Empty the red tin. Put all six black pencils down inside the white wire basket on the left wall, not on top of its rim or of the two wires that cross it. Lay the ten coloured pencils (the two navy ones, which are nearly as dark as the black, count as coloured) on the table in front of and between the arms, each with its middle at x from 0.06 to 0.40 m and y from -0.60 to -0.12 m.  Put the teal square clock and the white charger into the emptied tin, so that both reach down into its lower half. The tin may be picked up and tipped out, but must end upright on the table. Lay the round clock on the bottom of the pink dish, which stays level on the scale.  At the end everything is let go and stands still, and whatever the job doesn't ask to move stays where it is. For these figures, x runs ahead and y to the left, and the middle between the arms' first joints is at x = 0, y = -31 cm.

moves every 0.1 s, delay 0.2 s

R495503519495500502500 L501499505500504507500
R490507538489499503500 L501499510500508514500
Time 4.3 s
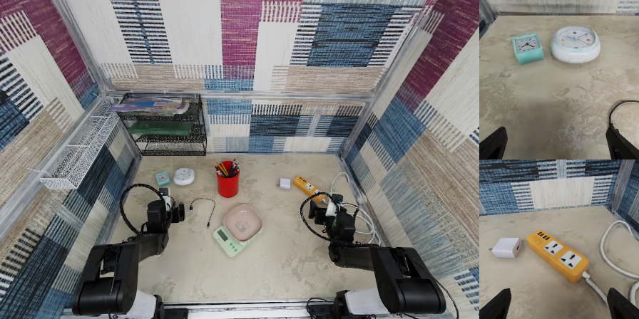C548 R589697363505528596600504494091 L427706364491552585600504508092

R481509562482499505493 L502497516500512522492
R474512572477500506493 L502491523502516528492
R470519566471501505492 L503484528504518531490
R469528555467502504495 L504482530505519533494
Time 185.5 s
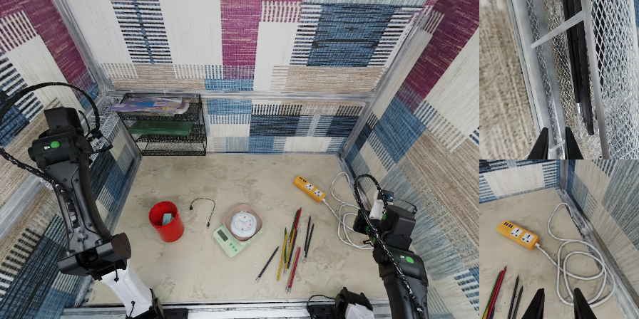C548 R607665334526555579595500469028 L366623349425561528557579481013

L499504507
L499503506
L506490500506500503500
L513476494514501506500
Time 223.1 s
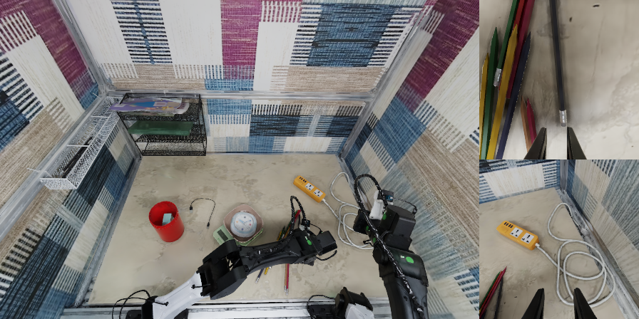C548 R607664334526555579595500469029 L560712318518593533595494468021

L496528505497493506500
L492528502497495507500
L492522502498497506500
L495517503499497504500
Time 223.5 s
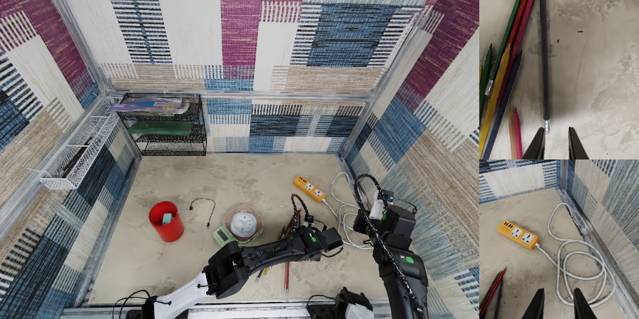C548 R607664334526555579595500469029 L563713320517592534596492473021

L495521504499497504500
L496525503499498504500
L496527503499498504500
L496528503499498503500
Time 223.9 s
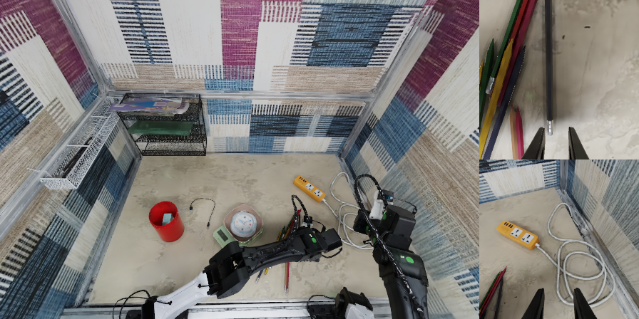C548 R607664334526555579595500469029 L563714320516593534596493474021

L497526503499498503500
L497523503499499503500
L498518503
L498516503
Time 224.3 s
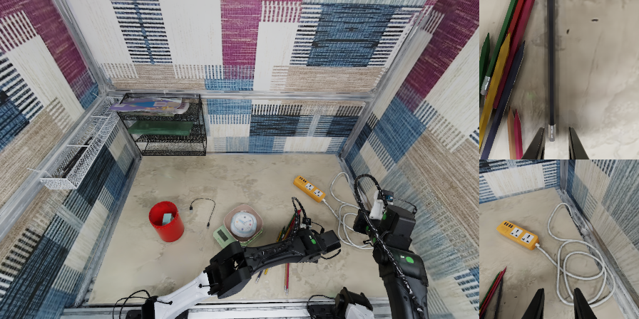C548 R607664334526555579595500469029 L562717320515593534597494475021

L497516503
L497516503
L497516503499499502479
L497513502499499502479
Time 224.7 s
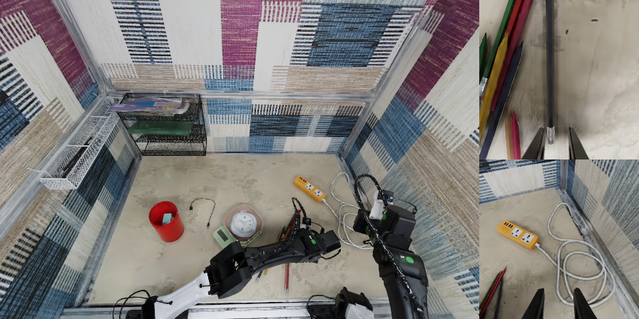C548 R607664334526555579595500469029 L562718320515593534597494475021

L498506500500500501494
L499506498
L498506498
L497506497
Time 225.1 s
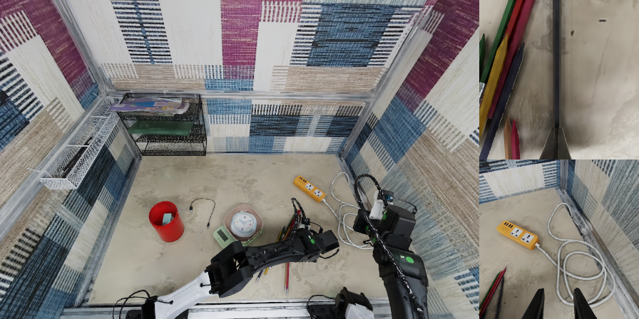C548 R607664334526555579595500469029 L562720321515593535597494476000

L497506497
L497506496
L496506496498500502500
L496506496498500502500
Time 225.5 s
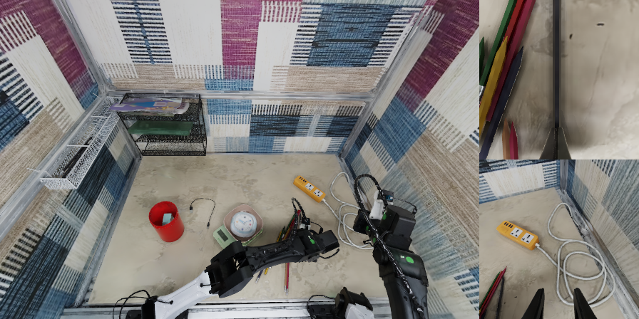C548 R607664334526555579595500469029 L563720322515592536597494476000

L496506496498500502500
L496506496498500502500
L496506496498500502500
L496506496498500502500
L496506496498500502518
L496505496498500502518
L496506495498500503513
L493507494497500504500
L493506495497501504500
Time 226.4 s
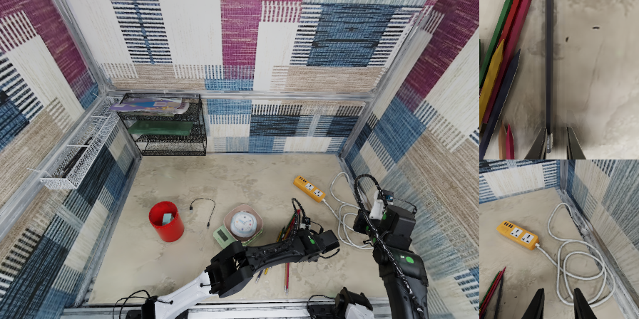C548 R607664334526555579595500469029 L563719322516592536597492476018

L494506495497501503500
L495507496498501503500
L495509497498501503500
L495508497498501503500
L495508497498501503500
L495508497498501503500
L495508497498501503500
L495508497498501503483
L495508497498501503483
L498508496497501502495
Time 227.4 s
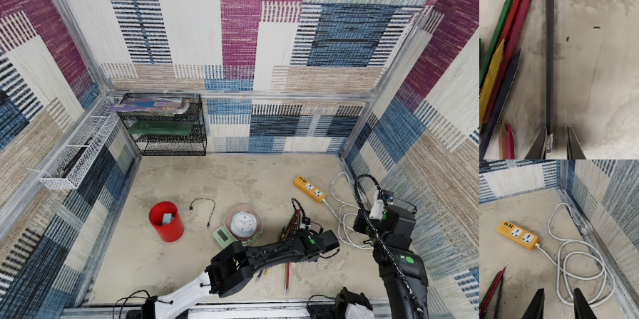C548 R607664334526555579595500469029 L562720322514592537597495477003

L501507496
L501507496
L501507496
L501507496
L501507496
L501507496
L501507496
L501507496
L501507496
L501507496
L501507496
L501507496497501500516
L501507496497501500516
L501507496497501501513
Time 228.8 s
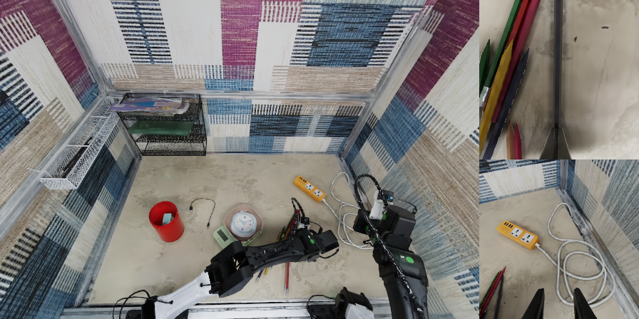C548 R607664334526555579595500469029 L562720323514592537597495477004

L497508496498501502500
L497508497498501503500
L497508496498501503500
L497507497498501502500
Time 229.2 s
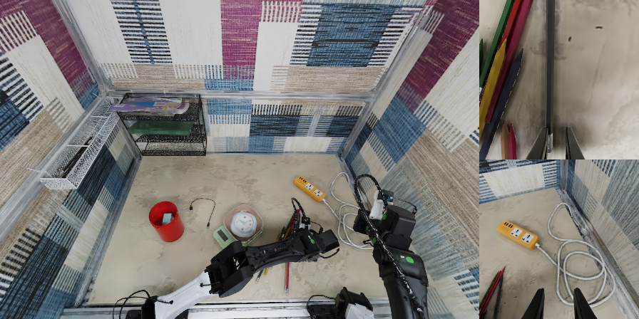C548 R607664334526555579595500469029 L563720322516592536597493476016

L497507497498501502500
L497507496498501502500
L497507497498501502500
L497507497498501502500
L497507497498501502500
L497507497498501502500
L497507497498501503500
L497507497498501502500
L497507497498501502500
L497507497498501502500
L497507497
L497507497
L497507497
L497500497498501502500
L497493497498501502500
L495491501498500502511
L495490505499500501511
L499490507500500500506
L506485509502500496500
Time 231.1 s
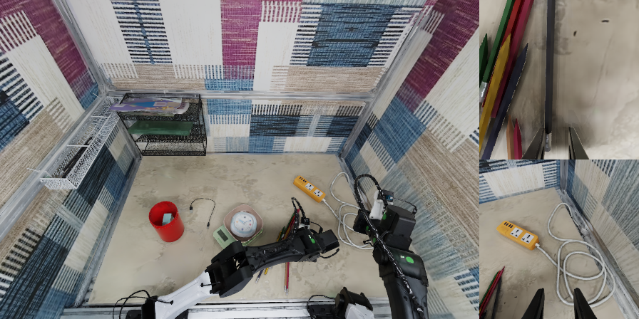C548 R607664334526555579595500469029 L559721321509594532597498476026

L508484509502499495500
L509484509503500494500
L509488509503500494500
L510492509503500494500
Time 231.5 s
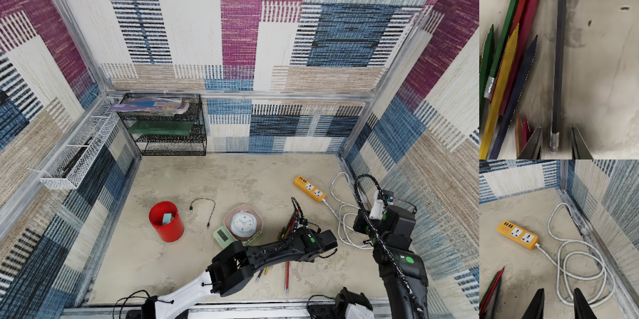C548 R607664334526555579595500469029 L559721321509594532597499477026

L509496508503500495500
L509499508503500495500
L508499508503500495500
L509499508503500495500
L509499508503500495500
L509499508502500495500
L509499508502500495474
L509499508502500495474
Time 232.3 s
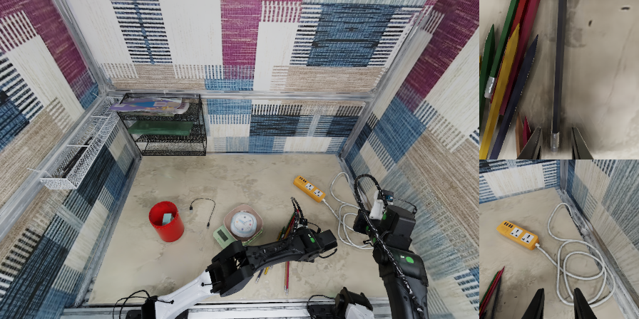C548 R607664334526555579595500469029 L559721321508594532597499477018

L510499507502500494491
L510499506502500494500
L510499506502500494500
L510499506502500495500
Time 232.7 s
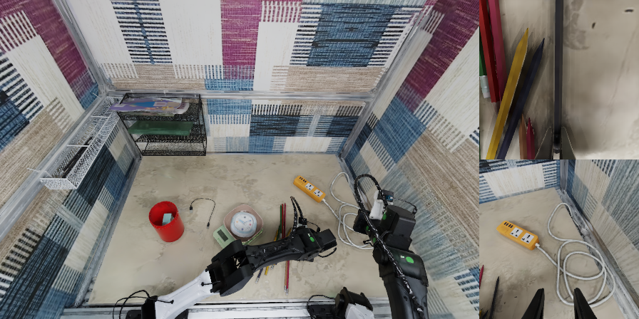C548 R607664334526555579595500469029 L558721321508594532597499477005

L510499506502500495496
L510499506502500495496
L510499506502500495496
L510499506502500495496
L510499506502500495496
L510499506502500495496
L510499506502500495496
L510499506502500495496
L510492506503500495496
L510486506503500495496
L510480506504500495496
L510473506504500494496
L508464505506500494496
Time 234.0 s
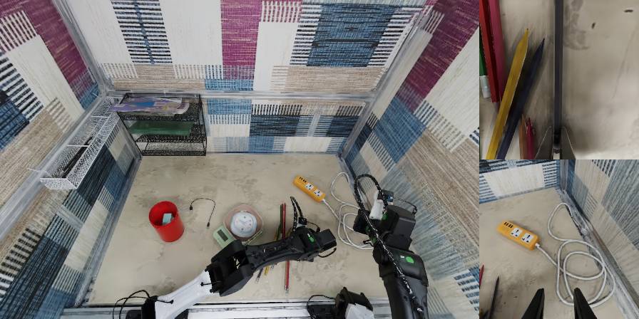C548 R607664334526555579595500469029 L558721321508594532597499477005

L506456504507500493496
L502446502509500493496
L498436500510500492496
L489427496511500491496
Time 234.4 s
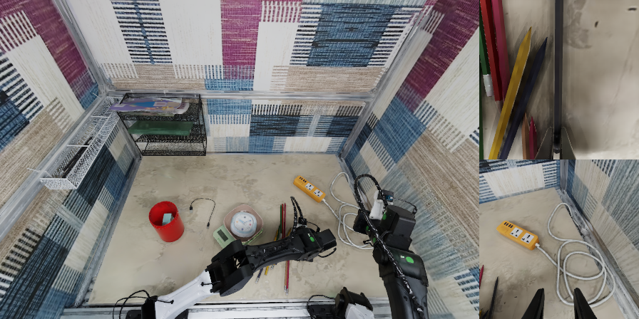C548 R607664334526555579595500469029 L556721321506594532597502477005

L484420493512500489496
L480420491513500488496
L480422491513500487496
L471428496513500489496
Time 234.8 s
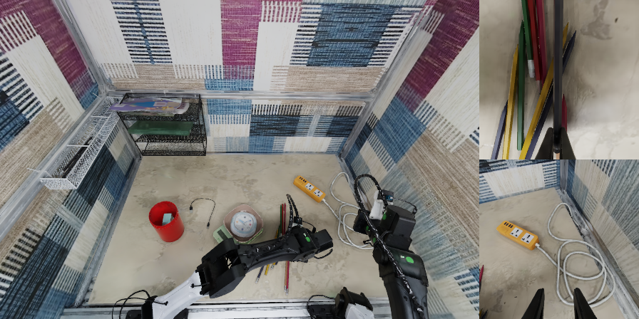C548 R607664334526555579595500469029 L546709317505593536597504476005

L462433500513499491496
L451437505514498493496
L446439508514498495496
L442441511514499496496
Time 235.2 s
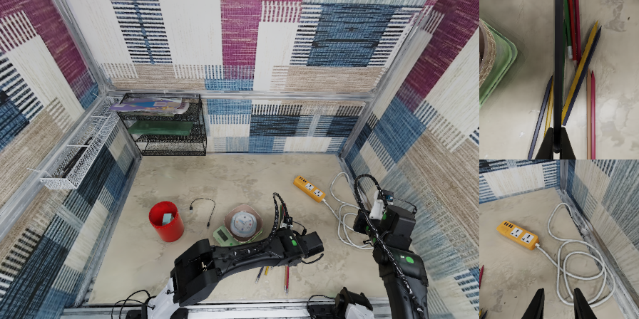C548 R607664334526555579595500469029 L533699314504592540597506476005

L439442514514499497496
L435446512514499499496
L434447511514500501496
L432450509514500502496
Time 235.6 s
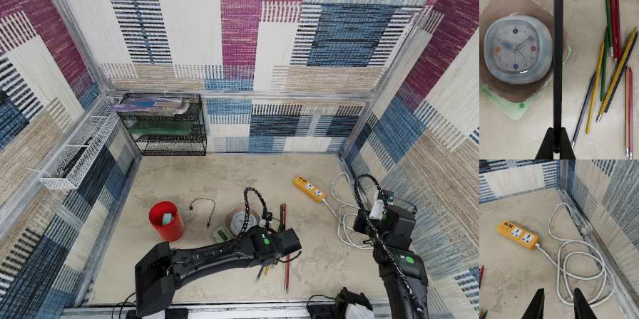C548 R607664334526555579595500469029 L512689315501589546597510479005

L431451509513500503496
L429453508513500504496
L428454508513500504496
L427456507513501505496
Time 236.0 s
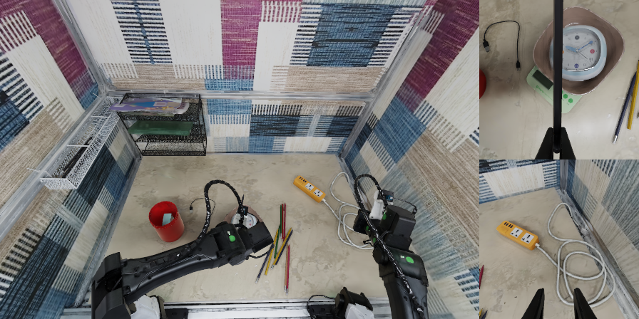C548 R607664334526555579595500469029 L490679317495585552597516482005

L426457506513501506496
L427456505512501507496
L428456504512501508496
L430455503511501510496
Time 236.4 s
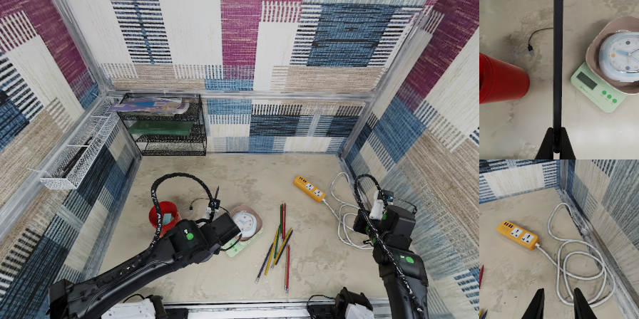C548 R607664334526555579595500469029 L467670318489582557596523486005

L432454501510501512496
L435449501508500514496
L438442501508500515496
L441436500508500516496
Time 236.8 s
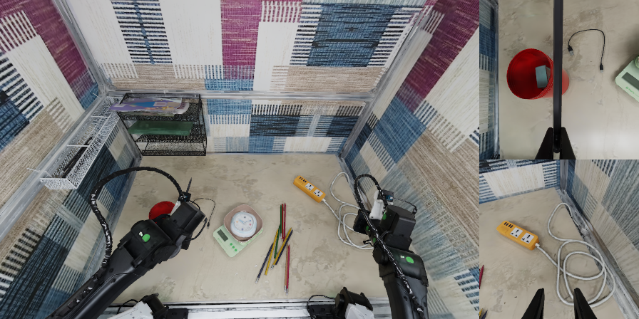C548 R607664334526555579595500469029 L442659320475578557593536492005

L443435497507500518496
L446434495505499520496
L448433496504498521496
L448432495503497523496
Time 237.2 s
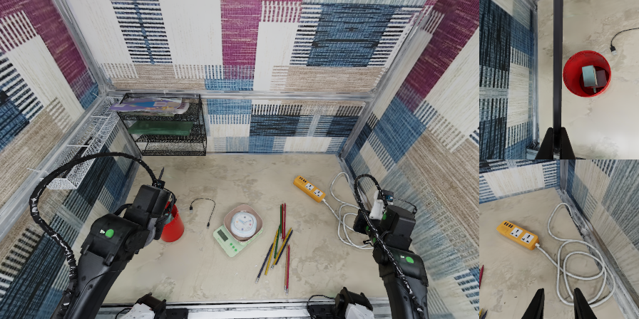C548 R607664334526555579595500469029 L424644321459573555586550498005

L448431493503495524496
L448430491503495525496
L449429490503494525496
L448438489502495523496
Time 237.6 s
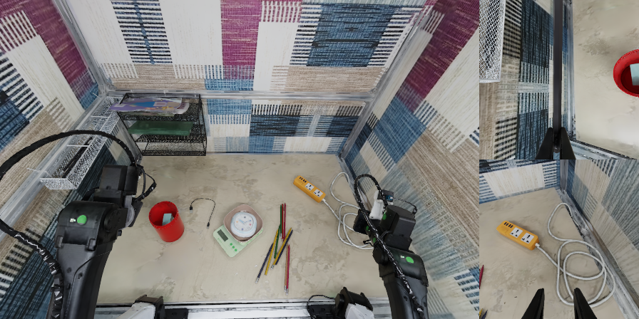C548 R607664334526555579595500469029 L407628322441565548575567501005

L449445490501497521496
L453458492500500517496
L459463499502504513496
L463467505503506511496
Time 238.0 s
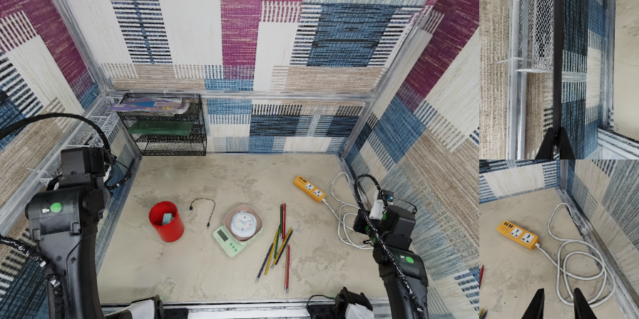C548 R607664334526555579595500469029 L391620319429560537564577500005

L465468508504507510496
L466467509504508510496
L466467508504508511496
L473468506504507511496
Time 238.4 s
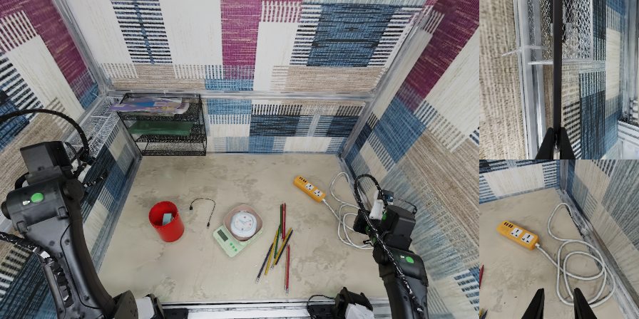C548 R607664334526555579595500469029 L375620319428562530563577492005

L480468507505507510496
L492468506507507510496
L499469503508505509496
L504469501509504509496
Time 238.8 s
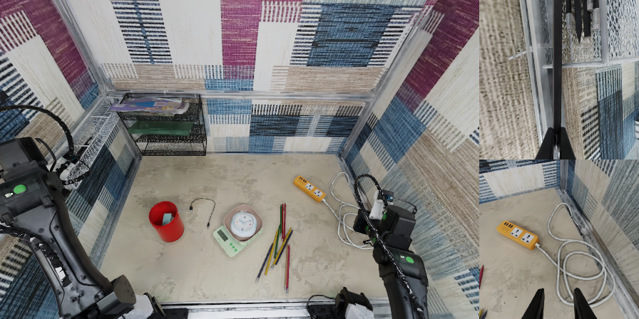C548 R607664334526555579595500469029 L366620320428562530561578486005

L505469500510503508496
L505469500510503508496
L505469500510503508496
L504470499510502508496
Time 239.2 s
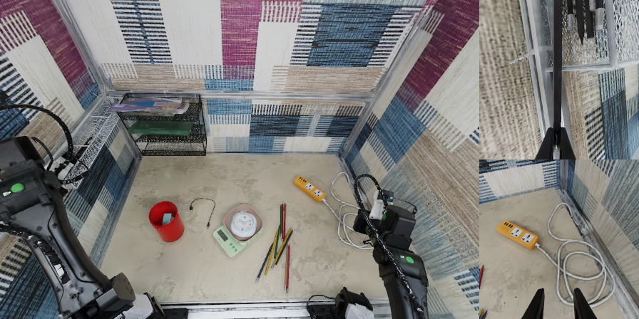C548 R607664334526555579595500469029 L367620321428562531561578485005

L503474498509501507496
L503481497507500505496
L501489498504500503496
L499498500
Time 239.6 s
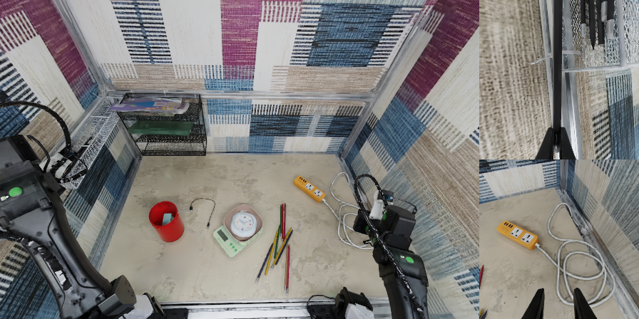C548 R607664334526555579595500469029 L368613320425555537556582490005

L498503502
L498505501
L498505501
L499505501
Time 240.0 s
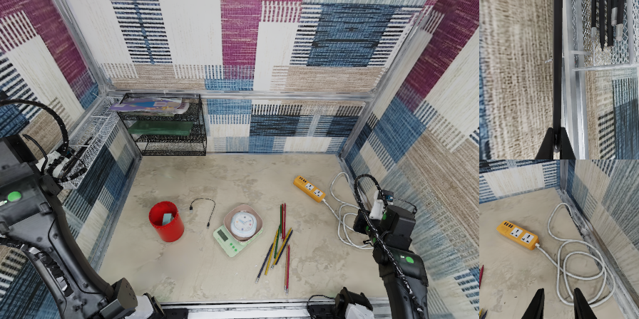C548 R607664334526555579595500469029 L368611320424553538554584492005

L499505501
L499505501
L499505501
L499504501
L499503501
L499502501
L499502501
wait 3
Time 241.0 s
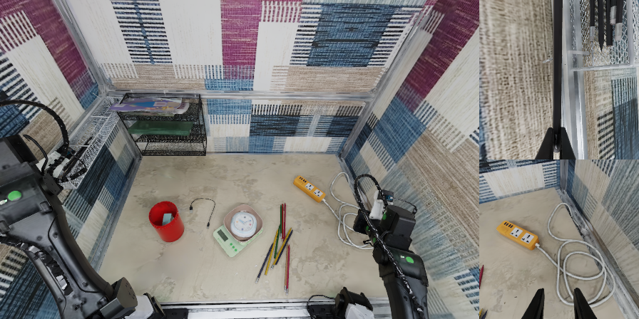C548 R607664334526555579595500469029 L367612321425554537555583491005

hold
L500501499492499501496
L500502499485499502496
L501502499477499503496
L503503496472498504496
L503508507477497503496
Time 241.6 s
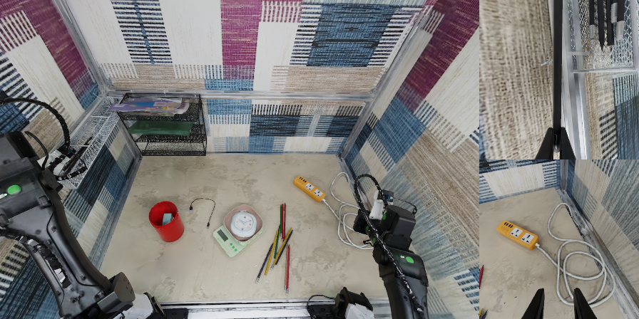C548 R607664334526555579595500469029 L366613323424556533554583484005

L502514518483497502496
L501519527491496499496
L500519534499496497496
L499515534504495497496
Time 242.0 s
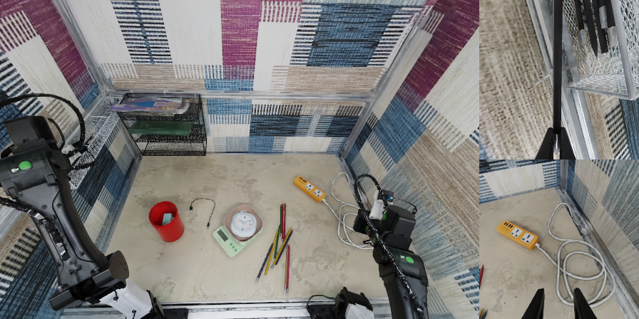C548 R607664334526555579595500469029 L366617333424560524553579468005

L500511531507495497496
L501507527509495498496
L502506525509495498496
L502505521508496499496
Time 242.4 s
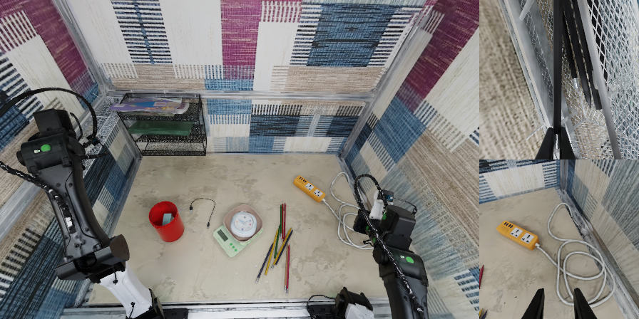C548 R607664334526555579595500469029 L365623344426562524556578472005

L500503520509496500496
L500500512507497500514
L500498507505497501508
L501496503504498501505
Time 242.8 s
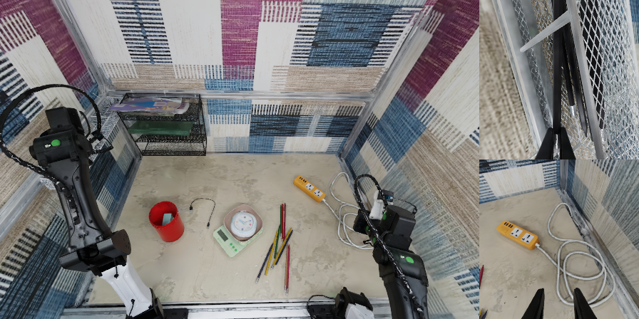C548 R607664334526555579595500469029 L365625350426563526558578477007

L502497502
L502498502
L503498501
L502498501
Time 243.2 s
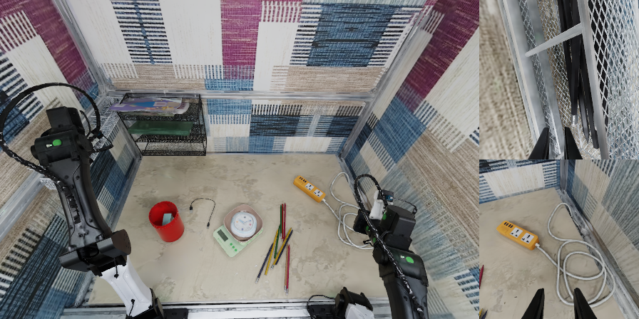C548 R607664334526555579595500469029 L365625350426562527558579479013

L507484495508499504500
L512471489514500507500
L536466477519500506500
L560463466521500503500
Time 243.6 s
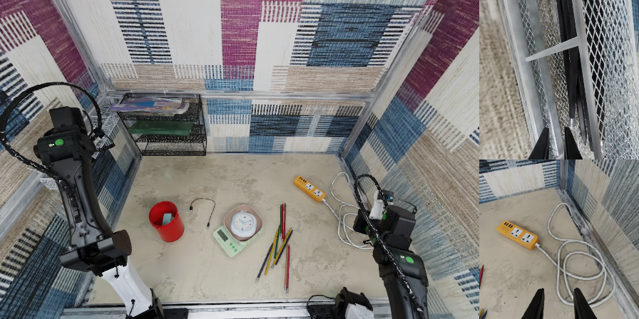C548 R607664334526555579595500469029 L366625351425560528557580482013

L573474464523500495504
L573490463522498487500
L561520468516497477512
L552543473510497470510
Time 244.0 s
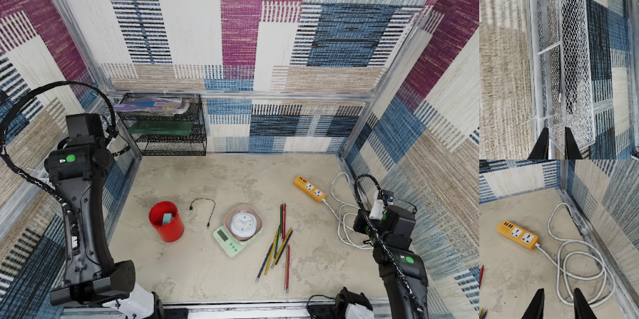C548 R607664334526555579595500469029 L390616343429553546558581497016

L548555479507499465515
L551556482507502463510
L556552483510504462515
L558548484512505461510
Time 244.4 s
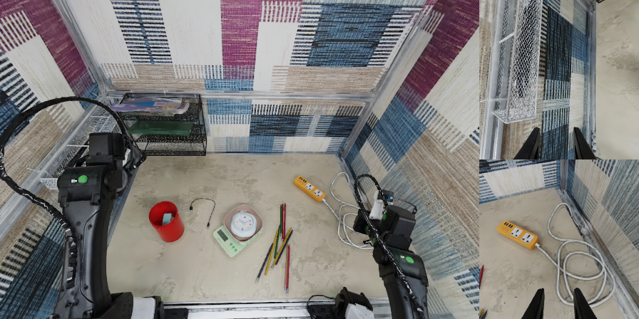C548 R607664334526555579595500469029 L405631337445568549579561504035

L556542488513504462514
L554538493514504464509
L548531497513504468510
L542525499511504472506
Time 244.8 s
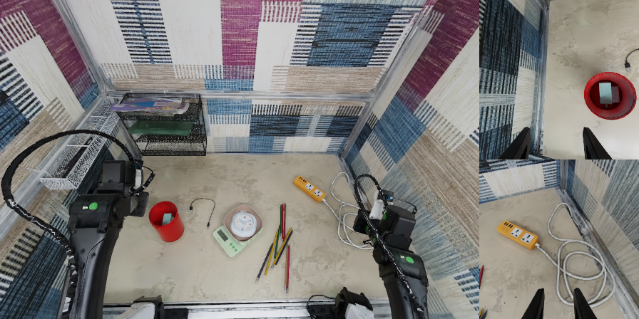C548 R607664334526555579595500469029 L422649330476579557596526505054

L533514501510504478505
L527508502509503483500
L518502502507503489500
L511499501505502493500
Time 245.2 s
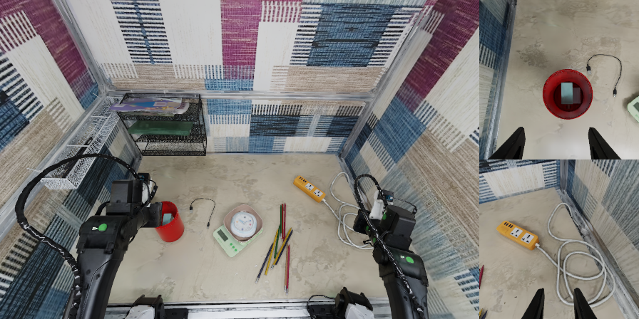C548 R607664334526555579595500469029 L430656329491578562600507505059

L506497501504502496500
L505498499502502497500
L504499498502502498500
L504499497
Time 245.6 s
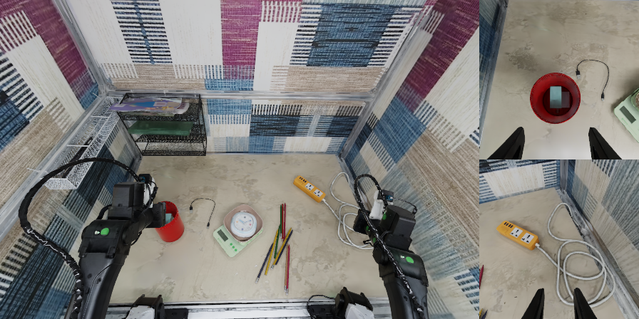C548 R607664334526555579595500469029 L433656330495576564600502505059

L503499498
L501499499
hold
hold
